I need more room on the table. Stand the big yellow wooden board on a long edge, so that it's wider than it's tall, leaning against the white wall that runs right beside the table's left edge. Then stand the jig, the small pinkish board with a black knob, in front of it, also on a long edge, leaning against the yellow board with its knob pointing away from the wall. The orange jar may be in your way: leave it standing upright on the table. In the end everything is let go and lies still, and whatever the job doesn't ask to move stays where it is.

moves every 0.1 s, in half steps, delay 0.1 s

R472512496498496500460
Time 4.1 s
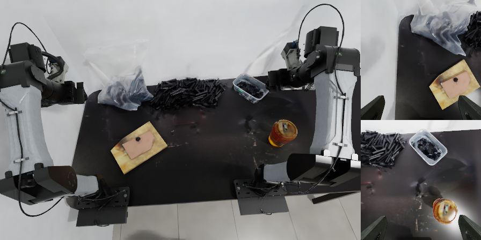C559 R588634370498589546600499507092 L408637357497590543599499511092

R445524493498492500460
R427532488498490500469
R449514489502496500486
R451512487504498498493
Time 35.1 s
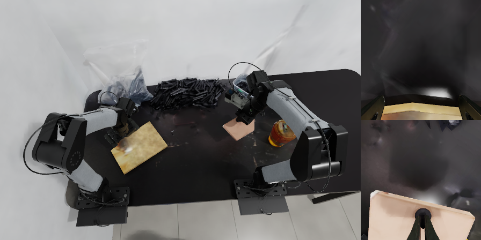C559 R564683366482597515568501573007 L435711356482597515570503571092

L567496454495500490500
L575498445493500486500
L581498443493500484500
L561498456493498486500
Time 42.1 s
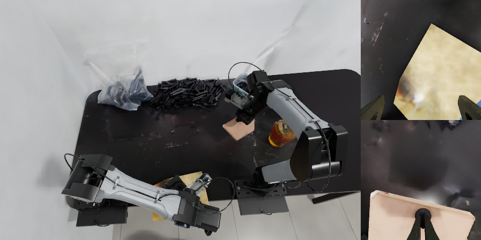C559 R564683366482597515568501573007 L504689294500585552564540434092

L513490491541542510500
L513490489543542509500
L513490487543542509500
L513488485543542509500
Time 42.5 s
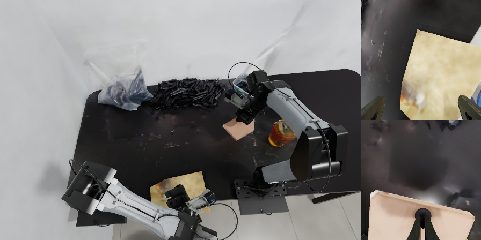C559 R564683366482597515568501573007 L505689288509577563544553428092

L513488485543542509500
L515486483543542507500
L515486479545542507500
L513486475545542507500
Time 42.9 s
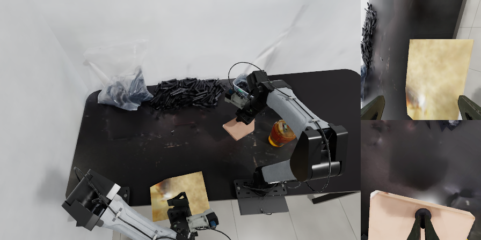C559 R564683366482597515568501573007 L507689281520567571524567430092

L512488473544542505500
L514488473544542503500
L513500475546538505500
L511512479551536507500
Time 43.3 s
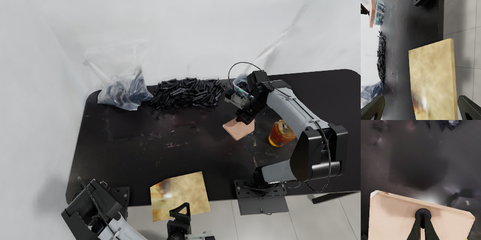C559 R564683366482597515568501573007 L508689274534556575504579439092

L509538489553530507500
L510554497552524505500
L508544506542516501500
L509548515536510498500
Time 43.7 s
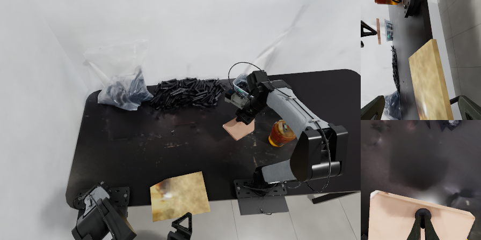C559 R564683366482597515568501573007 L509698270541542581488591459092

L511544521532508492500
L511544521530506492500
L508522534519506489500
L511496541509506485500
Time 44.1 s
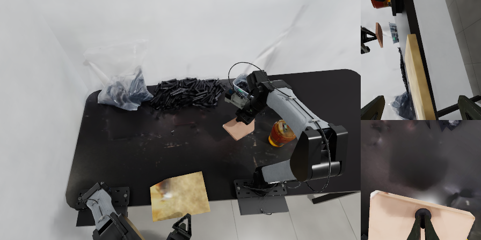C559 R564683366482597515568501573007 L508708272542531585482595474092

L505482548507504488500
L503472544510504493500
L506466536507504492500
L506466532507504492500
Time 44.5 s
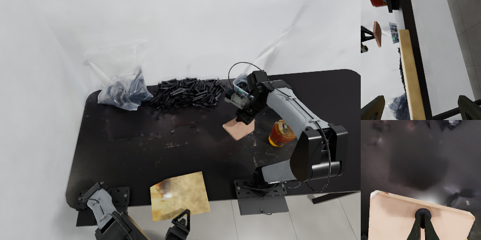C559 R564683366482597515568501573007 L507711276544529585484596475092

L502468534508502494500
L502470536507502492500
L502470534506502492500
L502468534508502494500
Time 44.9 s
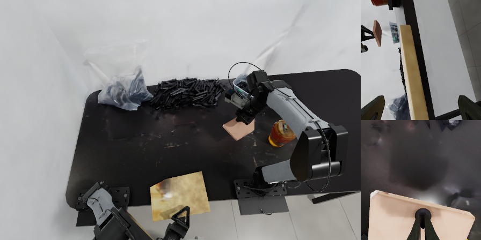C559 R564683366482597515568501573007 L507711279544529585484596475092

L502468532508502494500
L504468528508502494500
L503470522507502492500
L505470518506502492500
